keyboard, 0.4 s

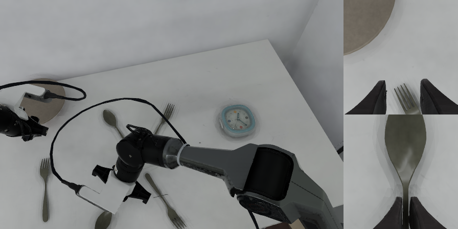R -137 732 209, -31 93 -20, -88 -21 42, 5. L -346 639 350, 9 95 31, 97 0 -26, 27. Camera 770, 0 85 53, 100 0 0

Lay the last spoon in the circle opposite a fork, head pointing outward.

R> z22
